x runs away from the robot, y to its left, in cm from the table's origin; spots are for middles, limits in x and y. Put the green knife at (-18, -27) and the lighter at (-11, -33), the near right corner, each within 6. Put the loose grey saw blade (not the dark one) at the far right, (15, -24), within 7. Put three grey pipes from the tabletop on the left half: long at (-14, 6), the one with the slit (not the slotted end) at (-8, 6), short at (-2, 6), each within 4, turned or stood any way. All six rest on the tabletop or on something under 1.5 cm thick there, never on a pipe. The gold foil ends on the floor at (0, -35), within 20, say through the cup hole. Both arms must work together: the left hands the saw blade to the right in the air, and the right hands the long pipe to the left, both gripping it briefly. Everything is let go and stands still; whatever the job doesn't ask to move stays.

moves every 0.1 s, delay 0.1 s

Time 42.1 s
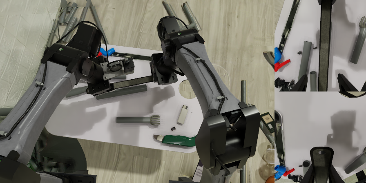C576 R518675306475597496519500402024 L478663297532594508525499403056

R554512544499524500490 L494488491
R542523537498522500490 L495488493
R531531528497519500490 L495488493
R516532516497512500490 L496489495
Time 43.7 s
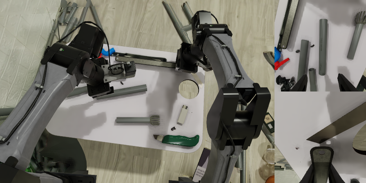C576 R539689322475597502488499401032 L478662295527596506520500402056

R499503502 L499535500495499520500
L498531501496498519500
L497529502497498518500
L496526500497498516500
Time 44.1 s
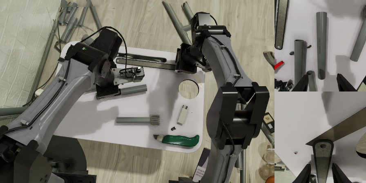C576 R539690322475597503487500401039 L480670295514599502518499402052

L496524499497498515500
L495519499498498512500
L495516498498498510500
L495514498498498508500
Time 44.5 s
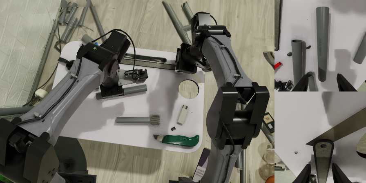C576 R539690322475597503487500401039 L481673295507600501519500402052

L495514498498499508500
L496513497498499507500
L496514497498499507500
L497512497498499506500
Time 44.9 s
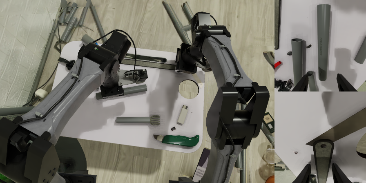C576 R539690322475597503487500401039 L480674295504600501519500402052

L497508498498499504500
L497504498499499503500
L498501499
hold
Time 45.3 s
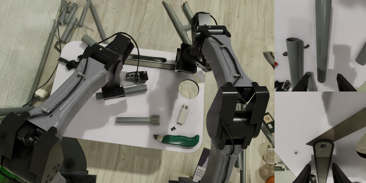C576 R539690322475597503487500401039 L480676295500600499520499402052

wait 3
R500488499 L501512500
R500477499 L500524500500501499500
R501469498500487497500 L500533500
R502462498500475494500 L501538502
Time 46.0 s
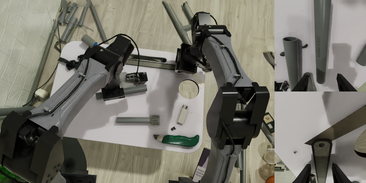C576 R539688322475597502487499401039 L479679293499600498520498402052

R502468494501462491500 L503531507503501498500
R503482485499453488500 L504524509504501498500
R505493478498447486500 L505517509504501498500
R507494481500444485500 L504514508504501498500
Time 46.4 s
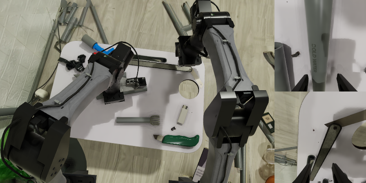C576 R538679323481598500520504402039 L478688293498600496520497402052

R509490487504443486505 L503511505503501498500
R509487490506443486505 L502508504502501498500
R510484491509442488500 L501506503
R509474497514442490500 L501506503
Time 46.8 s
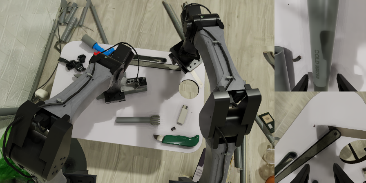C576 R539682317494599492567498426043 L479689294498600497520498402052

R508466505520442493500 L501506503
R506464511523442495500 L501506503
R505467513524441497500 L501505502
R503471514524441499500 L501503502
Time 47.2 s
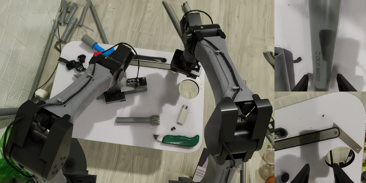C576 R540679312500600499596500470043 L479690294499600498520499402052

R503472515524442501505 L500501502
R502471516524442504505 L500501501
R501470517523446506500
R499470515522449508500
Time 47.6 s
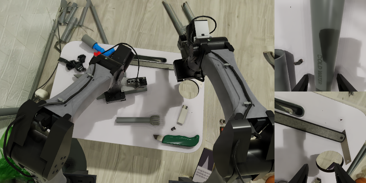C576 R541677309496599510597502524048 L479691295500600499520500402052

R495472513519456508500
R493473511517462508500
R493475511515473507500
R494476510513483506500
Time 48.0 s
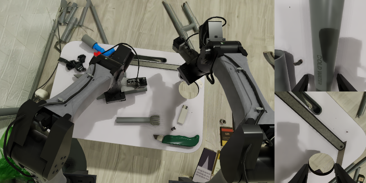C576 R542675309484598514580505559048 L479691295500600499519500402052

R495477510512490505500
R496477510511494504500
R497476510510496504500
R497476511510497504500
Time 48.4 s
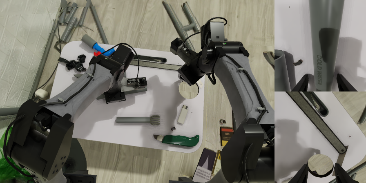C576 R541675309481597514574505567048 L479691295499600499519499402052

R498479510509498503500
R498486508506499502500
R499495505503500501500
R500500502
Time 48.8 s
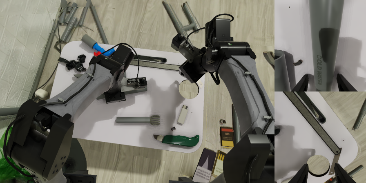C576 R541669312478595521573502569048 L479691295500600499519499402052

hold
hold
hold
hold
L500500499500500500460
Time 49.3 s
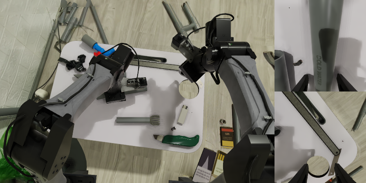C576 R540669312477595522572501569048 L480691295500600499519499402052

L500500499500500500460
L500499500500500500468
L500499500500500500474
L500499500500500500474
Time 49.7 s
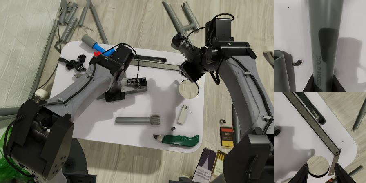C576 R541669312477595522572501569048 L479691294500600499519499402027

L500499500500500500474
L500489500
L500478500
L495458498
L492439498
L471438491503499499490
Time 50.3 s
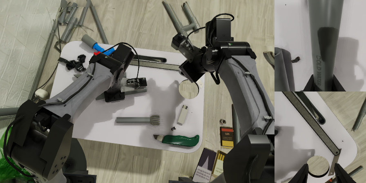C576 R541669312477595522572501569048 L479688293498600496519497402027

L449444483504498499490
L429462473502497500490
L423479467500497501490
L431499469
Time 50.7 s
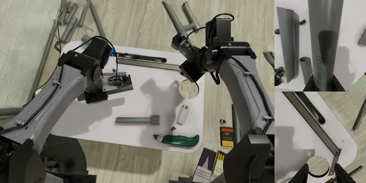C576 R541669312477595522572501569048 L463675289500600499524499403027

L438510474501501500490
L461520487504503500490
L480526501507504499490
L495522512509505499490
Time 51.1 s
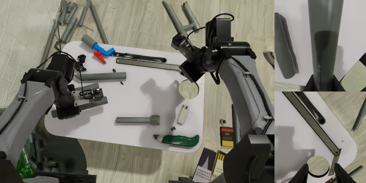C576 R541669312477595522573501569048 L444682277499600491528491404027

L500518517510504500490
L501513517508502500490
L501511513506501500490
L500507511505501500490
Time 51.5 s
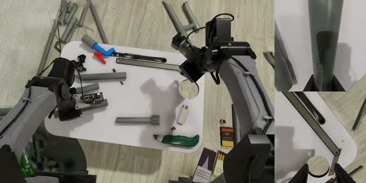C576 R541669312477595522573501569048 L444688278500600495525495403027

L500505510505501500490
L499503509504501500490
L500501507504500500490
L500500506503500500490
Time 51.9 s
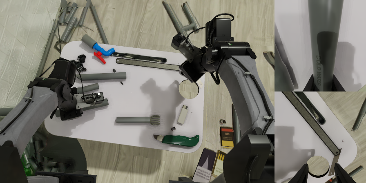C576 R541669312477595522573501569048 L444690279500600497525497403027

L500499506503500500490
L500498506503500500518
L500498506503500500518
L500498505503500500516
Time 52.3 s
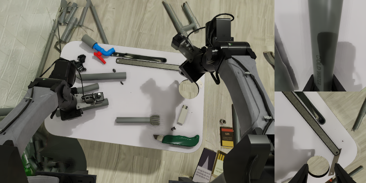C576 R541669312477595522573501569048 L444691279500600497525497403035

L500498504
L500498503
L499498501
L499498501
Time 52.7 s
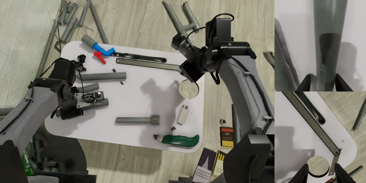C576 R541669312477595522573501569048 L444691280500600499525499403043

L500498500
hold
hold
L499498500
L499498501
L499498501
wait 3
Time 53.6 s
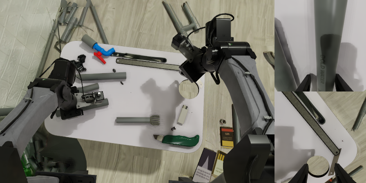C576 R541669312477595522573501569048 L444690280500600499525499403043

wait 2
R487501500500495500500 L500491500
R474501499500490501500 L500482500
R451502498501480501500 L501462500501501500500
R430503498502472502500 L501445501503501499500
R415502498502466504500 L505442502513503496500
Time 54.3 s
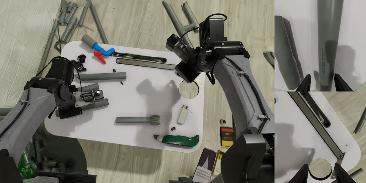C576 R534670311476595520567501575048 L444684282501600503525503403043

R410501497502463505500 L509448500521505493500
R410500496501463506500 L512464499526508490508
R410500492500462507500 L515478502528510487508
R412502488498463506500 L517485511530512487507
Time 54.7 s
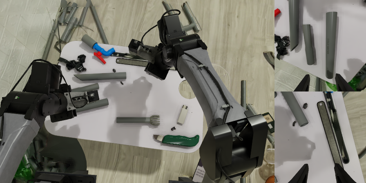C576 R507671313469594515537497593048 L446668281507596526521524405049

R415503485497464506500 L518482520533513486500
R425506483495470505500 L518479524533514487500
R435509481494477504500 L517477525531513488500
R451511480493485503500 L515478524526512491500
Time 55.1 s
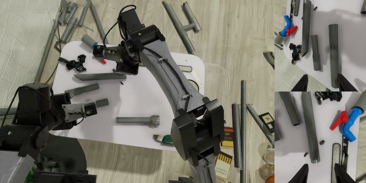C576 R481672314462592506506495600048 L449665281521585549516547413054

R461512481493491502500 L514479521522511492500
R475508483494494502500 L511483518516508494500
R485503486495496502500 L508486514512505496500
R491501487495498502500 L506488512508504497500
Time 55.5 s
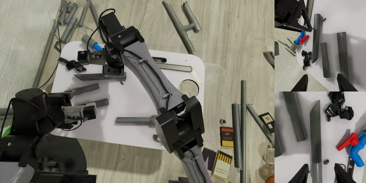C576 R471676313462592502497497600048 L451663284530574560512559420054

R493500489495498502500 L505490510506503497500
R493500489495498502500 L504492509505502497500
R493500489495498502500 L503492509505501497500
R493500490496498502500 L503493508504501498500
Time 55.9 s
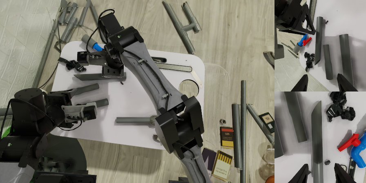C576 R471676312462592501497498600048 L452661285532572562511562422054

R494501492497498502500 L502496505
R496501495 L501499503
R498502498
hold
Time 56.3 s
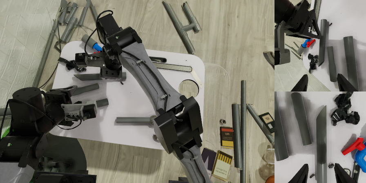C576 R469676310460592497495501600048 L453660287534569564511565424054

hold
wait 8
R501510502
R503521503
R503531502
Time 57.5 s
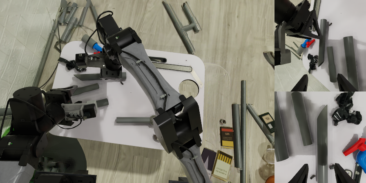C576 R469677309460592496495502600048 L453660287534569564511564424054

R503534503
R501528506
R500523507
R500520506
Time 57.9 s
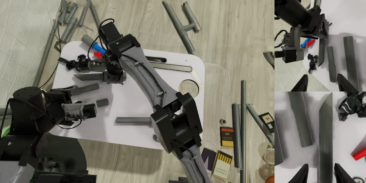C576 R470685308461592495495504600048 L453660287534569564511564424054

R501518505
R502515504
R502512503
R502511502
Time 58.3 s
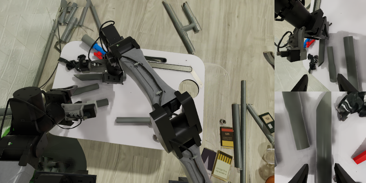C576 R469687309460592496495502600048 L453660287534569564511564424054

R503511502
R503511502
R504511501
R502509500
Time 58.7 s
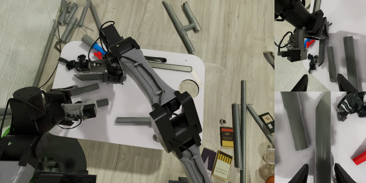C576 R469688309460592496495502600048 L453660287534569564511564424054

R501505501
R500501502
hold
hold
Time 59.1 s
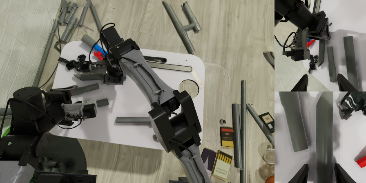C576 R469690309460592496494502600048 L453660287534569564511564424054

hold
hold
R501500500500500499460
R501500500500500499460
R501500500500500499471
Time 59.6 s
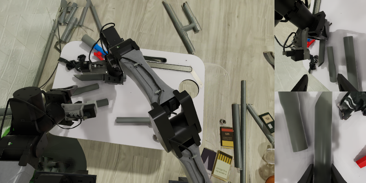C576 R469690309460592496494502600027 L453660287534569564511564424054

R501500500500500499475
R501500500500500499475
R501500500500500499475
R501490500
R500481501
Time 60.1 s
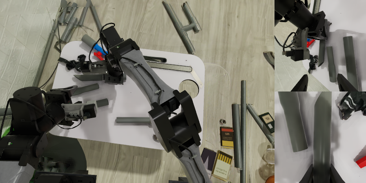C576 R469690309460592496494502600025 L453660287534570563511564424054

R503464498
R506450493500499500490
R514450479500497499490
R521449469500495500490
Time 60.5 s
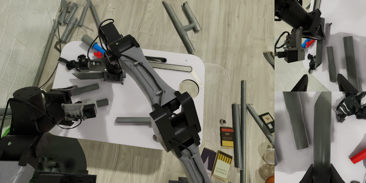C576 R469685309461592495494502600025 L453660287534570563511564424054

R523451466502494501490
R521454469503494502490
R516463476504495503490
R512472479503496503490
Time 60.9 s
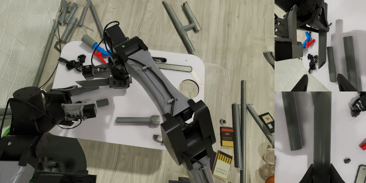C576 R476677300463592492489504599025 L453660287534570563511564424054

R507477487503497503490
R502477494504498504490
R499476499504499504490
R499476499504499504490
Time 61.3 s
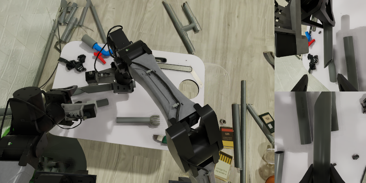C576 R478677296464593490486506599025 L453660287534570563511564424054

R499476499504500504490
R499476499504500504490
R499477499504500504490
R499482499503500503490
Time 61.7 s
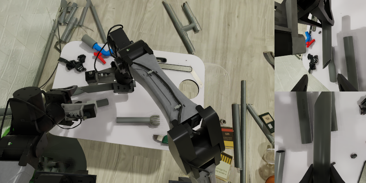C576 R479674296463592491486503599025 L453660287534570563511564424054

R499491498
R499500498
R500505498
R500504499
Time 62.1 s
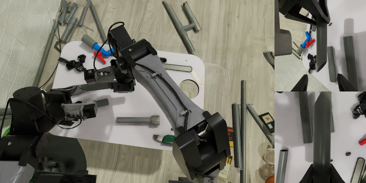C576 R478670296461592494485501599025 L453660287534570564511564424054

R499503500
R499502501
R499502501
R499502501
R499502501
R499502501
R499502501
R499502501 L503508506
R499502501 L506515512
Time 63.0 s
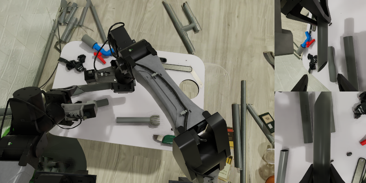C576 R478670295461592493485501599025 L453660287533570563511564424054

R499502501 L510524520
R500502501 L513527525
R500502501 L513525522503500499500
L511519519504499498500
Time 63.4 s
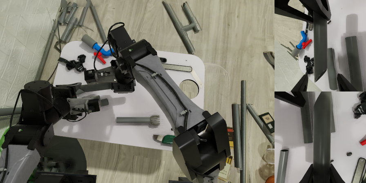C576 R478670295461592493485501599025 L454668292533573561510561421054

L508508513505499498500
L506503507505499498500
L505502502504499498500
L505504499
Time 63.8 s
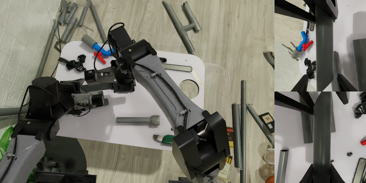C576 R478671295461592493485501599025 L455670296532571563510563423054

L505505498
L506504498
L504503498
L502501500
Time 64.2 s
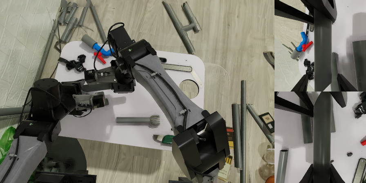C576 R478671295461592493485501599025 L456671296533570564511564424054

hold
hold
hold
hold
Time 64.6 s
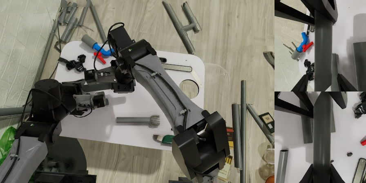C576 R478671295461592493485501599025 L456671296533569565512565425054

hold
L500500499499501500460
L500500499499501500460
L500500499499501500465
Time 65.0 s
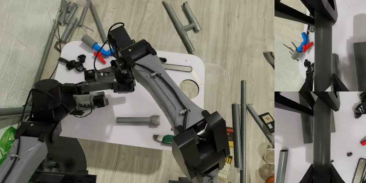C576 R478671295461592493485501599025 L456671296533569564512565425030

L500500499499501500476
L500500499499501500476
L500500499499501500476
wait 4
L502500499
L502500499
